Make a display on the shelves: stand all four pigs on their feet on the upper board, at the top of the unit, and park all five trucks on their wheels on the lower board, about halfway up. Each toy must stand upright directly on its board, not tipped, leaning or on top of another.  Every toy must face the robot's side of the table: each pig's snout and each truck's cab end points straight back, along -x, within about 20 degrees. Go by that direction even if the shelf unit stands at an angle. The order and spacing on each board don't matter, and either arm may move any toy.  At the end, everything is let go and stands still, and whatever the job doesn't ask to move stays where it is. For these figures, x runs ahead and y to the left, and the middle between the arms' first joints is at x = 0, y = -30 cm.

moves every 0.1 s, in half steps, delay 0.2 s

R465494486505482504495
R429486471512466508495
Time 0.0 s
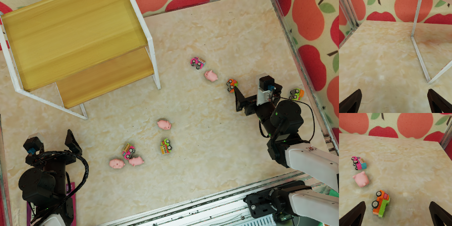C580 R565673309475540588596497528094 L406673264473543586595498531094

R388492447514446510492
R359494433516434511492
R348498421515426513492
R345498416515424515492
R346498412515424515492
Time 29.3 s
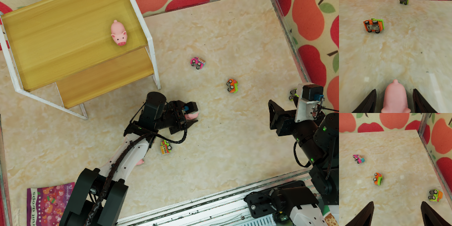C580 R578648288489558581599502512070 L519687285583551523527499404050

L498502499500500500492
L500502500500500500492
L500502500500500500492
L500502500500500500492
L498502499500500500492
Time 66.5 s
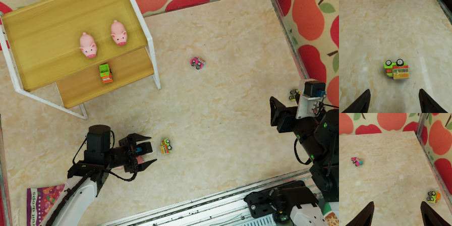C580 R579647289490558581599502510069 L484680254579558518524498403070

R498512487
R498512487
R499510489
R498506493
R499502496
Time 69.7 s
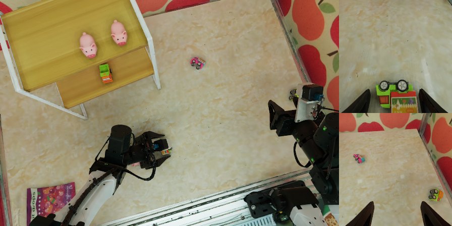C580 R578648287489558580599502512069 L495688256579558520526498403070

L499500498500500500495
L501500498500500500492
L500498500500500500492
L499498502500500500492
L499498502500500500492
L499498502500500500492
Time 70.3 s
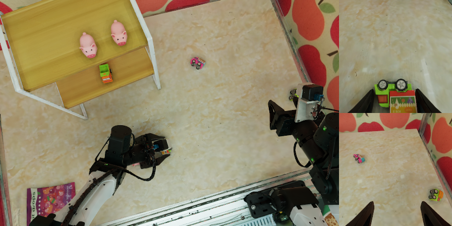C580 R578648287489558580599502512069 L495688256579558520526498403056

L502498501500500500492
L502498501500500500492
L500498500500500500492
L499498502500500500492
L499498502500500500492
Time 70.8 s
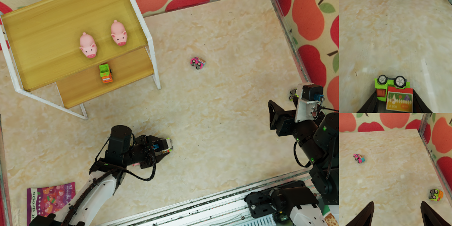C580 R578648287489558580599502512069 L495688256579558520526498403044

L500498500500500500495
L500498500500500500506
L496488499494498500500
L491480495487494501500
L484462499480482498500
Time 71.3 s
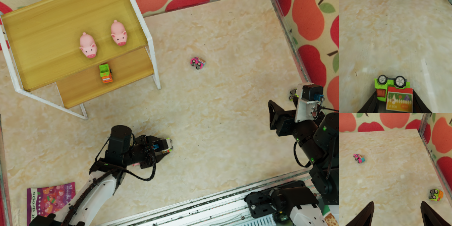C580 R578648287489558580599502512069 L495688256579558520526498403043

L476446505474472497500
L452440515463454491500
L432444520453440489500
L416452518444428484500
L412458510439422481500
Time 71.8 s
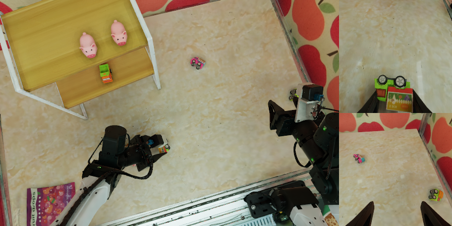C580 R578648287489558580599502512069 L489680257577560524543481411043

L411462499436420477500
L412468489432418474500
L412474481434416471500
L413478475434416469500
L415480471437416465500
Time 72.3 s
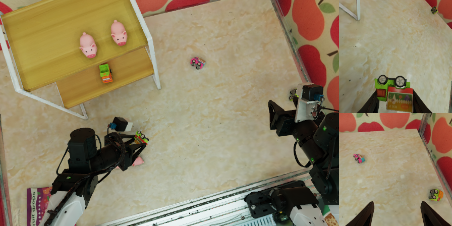C580 R578648287489558580599502512069 L473671260569560539571452448043

L417482470440414464500
L420486469443414461500
L423488470443414459500
L421492486444416457500
L420498502442418456500
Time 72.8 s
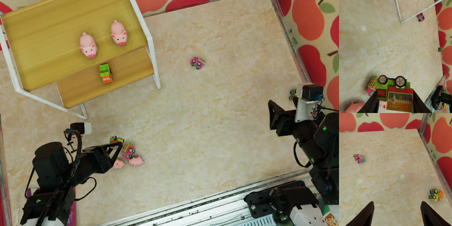C580 R578648287489558580599502512069 L454664256556562554567427514043

L414502525442418456500
L408500546444418457500
L402508553446418457500
L396516549446418456500
L395522541446418456500
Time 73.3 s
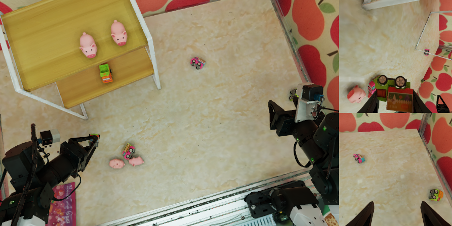C580 R578648287489558580599502512069 L437663261544568558526428564043

L394526536447418454500
L392530529449416454500
L391534525449416454500
L389540516451414455500
L389544510451414455500
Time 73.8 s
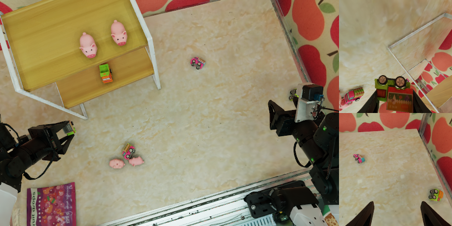C580 R578648287489558580599502512069 L418667269535574557476448582043

L389550502454416456500
L390552498456420456500
L404550495462432464500
L419546493469442470500
L445546490476456476500
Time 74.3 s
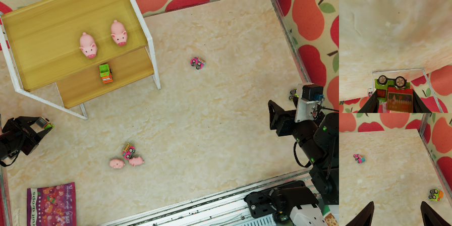C580 R578648287489558580599502512069 L393675273526581553424483563043

L462548489480468482500
L479548488485478487500
L487546488488486490500
L493538490491492493500
L495538490493494494500
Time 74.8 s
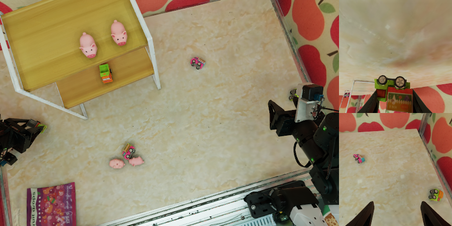C580 R578648287489558580599502512069 L386682273524583551413496549043

L495534488493494496500
L498530487493496496500
L500526485493496496500
L500526485491496495500
L500526485491496495500
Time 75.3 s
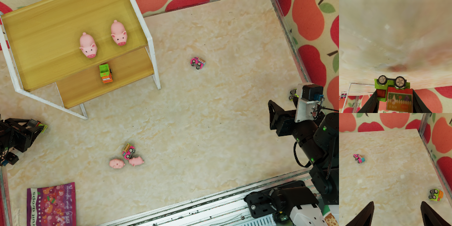C580 R578648287489558580599502512069 L385683273523583551412496547043

L500526485491496495500
L500524485493498496500
L501516488495498496500
L502508492
L504504495
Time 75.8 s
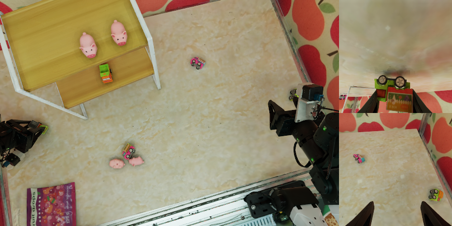C580 R578648287489558580599502512069 L384686272524584549411498546043

L503504497
L503504497
L503504497
L503504497
L503504497
L503502497
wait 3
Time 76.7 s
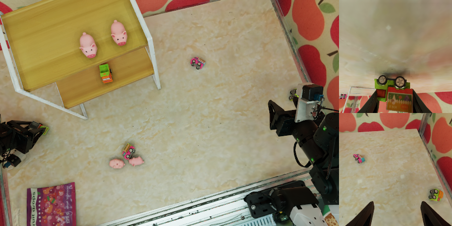C580 R578648287489558580599502512069 L385686272525583549411499546043

L500500500500500500524
L500500500500500500524
L499498504500500500515
L498494508
L498492508
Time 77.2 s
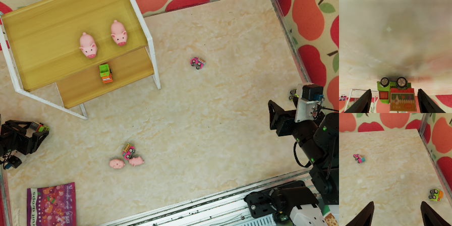C580 R578648287489558580599502512069 L385687270524585547411500546067

L495490509
L501480504501502498500
L504468499499502498500
L496444505503504505500
L489426509507506512500
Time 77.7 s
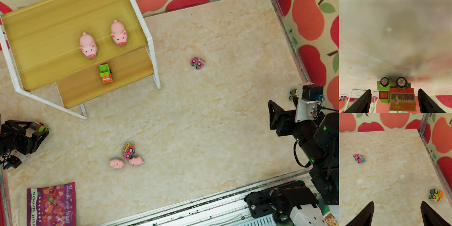C580 R578648287489558580599502512069 L385686271525585547411500546067

L483420516513518535500
L480416517518526555500
L490426507520538576500
L504442501520546589500
L509460492516550598500
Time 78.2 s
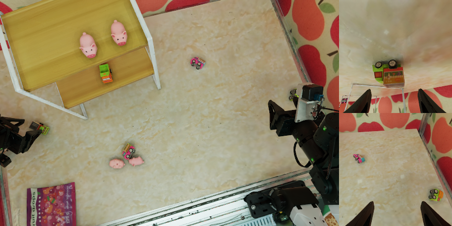C580 R578648287489558580599502512069 L383677272514587548417485553067

L500462494518550605500
L488454490518546611495
L484442489520544614495
L482428482518538618492
L481420478518536620492
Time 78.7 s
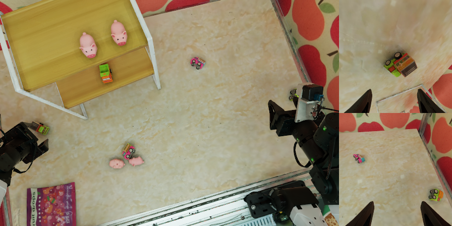C580 R578648287489558580599502512069 L391677264486585551456449574062

L479420479513528622492
L476420483511522622492
L473432507501516621492
L472440525495512619495
L478450540488504615500
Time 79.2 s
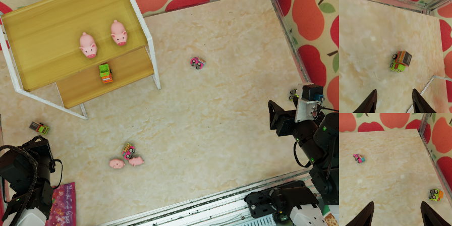C580 R578648287489558580599502512069 L394675257454568558507438578049

L487464538483498612500
L506482523477494602500
L518488511476492593500
L515492506481494576500
L505492505485494560500
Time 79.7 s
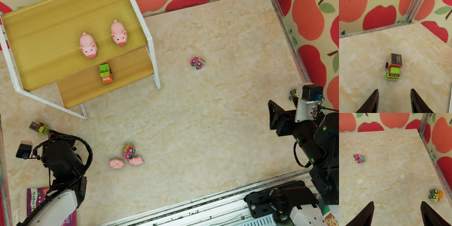C580 R578648287489558580599502512069 L398681263428543555548473584046

L470484512496492543500
L441474523506488529500
L431466532513490518500
L431466530515492515500
L450474521512496510500
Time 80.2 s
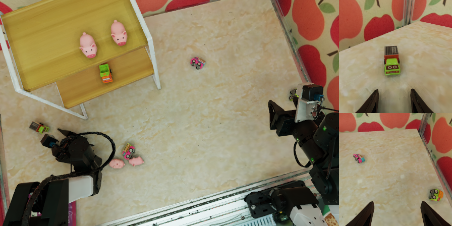C580 R578648287489558580599502512069 L395687266417528549551501586046

L467480522509500507500
L478480519509502507500
L480480517509502505500
L487482511509502505500
L491480508509502505500
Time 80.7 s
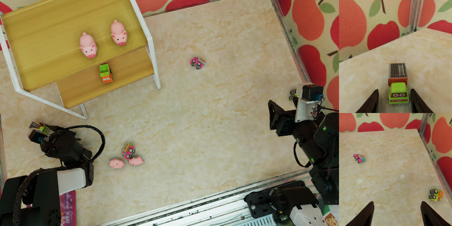C580 R578648287489558580599502512069 L388687268415526546548501588046

L494480507509502505500
L496480507509502505500
L496480507507502504500
L496480507507502504500
L496482505507500504500
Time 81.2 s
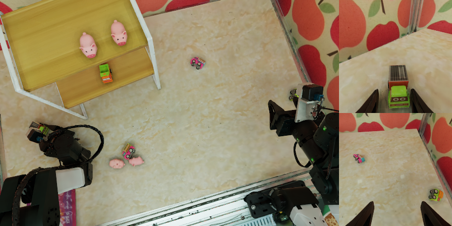C580 R578648287489558580599502512069 L387687269415525547549501587046

L497484503508500502500
L497488503
L498494501
hold
hold
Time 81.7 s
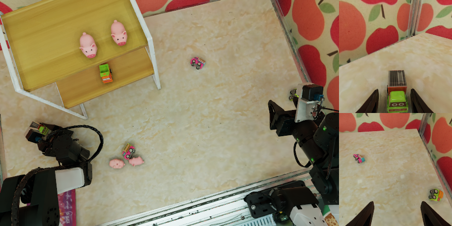C580 R578648287489558580599502512069 L386685270415522548549498587046

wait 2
L502498501500500500495
L502500501500500500495
L500500500500500500492
L500500500500500500492
L502498501500500500492
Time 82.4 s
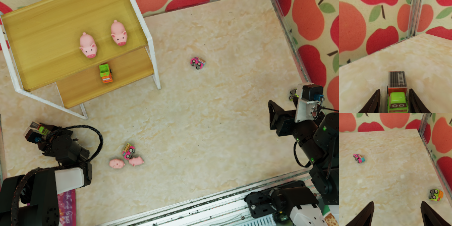C580 R578648287489558580599502512069 L386685270415522548549498587039

L502500501500500500492
L500500500500500500492
L500500500500500500492
L500500500500500500492
L500500500500500500492
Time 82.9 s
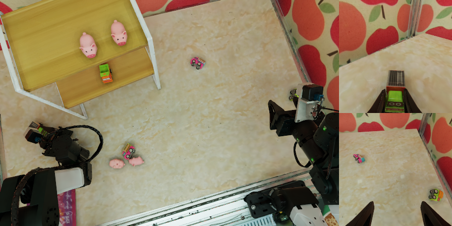C580 R578648287489558580599502512069 L386685270415522548549498587025

L500500500500500500495
L500500500500500500495
L501494498494500498506
L502488499490500499500
L508468502490504499500
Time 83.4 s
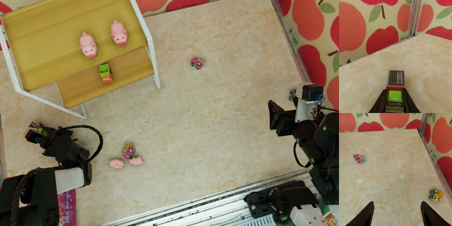C580 R578648287489558580599502512069 L386685270415522548549498587024

L513448506490508497500
L541420510492522498500
L566406509492534498500
L603410496488550497500
L626418490486560498500
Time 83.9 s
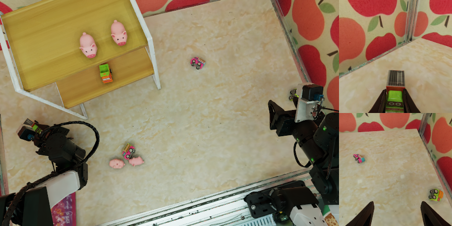C580 R578648287489558580599502512069 L390671271419523554555498584024

L635432472486564498500
L636440460487564501500
L626460461489556501500
L616474471489548503500
L623482506487544502500
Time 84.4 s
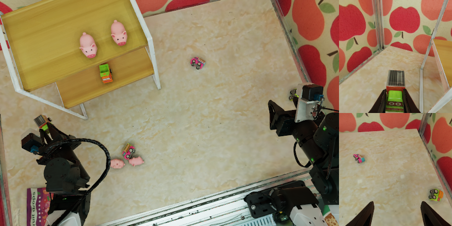C580 R578648287489558580599502512069 L414649266444520581582496557024

L634482532487540502500
L638470550491538502500
L634452555499534502500
L584466549498522501500
L541486545496512501500
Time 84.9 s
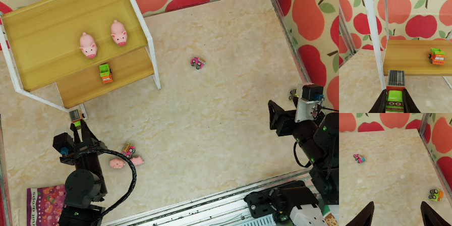C580 R578648287489558580599502512069 L441641272470520593595497531024

L504502538495502503500
L493506533
L494504521
L497494512
L500488508
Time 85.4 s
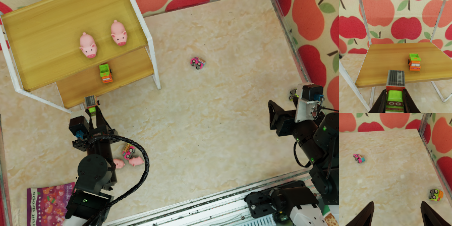C580 R578648287489558580599502512069 L446640279474522594596498527024

L500488506
L500488506
L500488506
L500490506
L499496504
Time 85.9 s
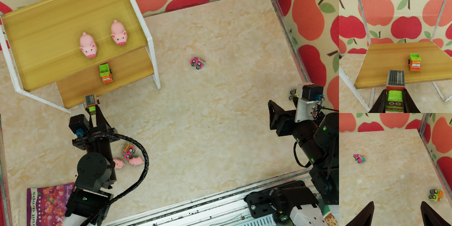C580 R578648287489558580599502512069 L446640280474522594596498527024

hold
hold
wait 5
L496498530
L493496562500504500500
L482496584502502501500
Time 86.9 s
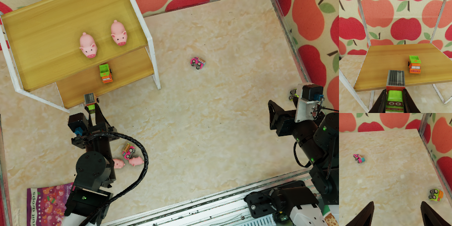C580 R578648287489558580599502512069 L446639281474522594596499527024

L477498589
L482504572
L486508556
L495508538
L498506529504502499500
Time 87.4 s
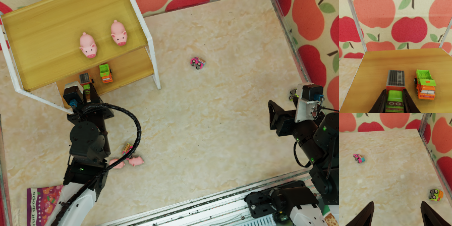C580 R578648287489558580599502512069 L440642297473523593596499528024

L500502521
L499500518
L499498512
L498498506
hold
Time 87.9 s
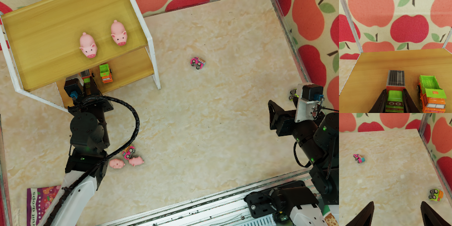C580 R578648287489558580599502512069 L440644301473522594596499528025

hold
hold
L501498502500500500518
L499498502500500500518
L501498502500500500511
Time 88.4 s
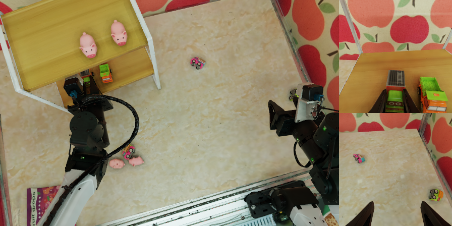C580 R578648287489558580599502512069 L440644301473522594596499527031

L500500500
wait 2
R483514516488512511500 L506500487
R466526530476524524500 L512498474498498499500
R435540554462534531500 L521498450498496499509
R420548571451540532500 L523496426496496499509
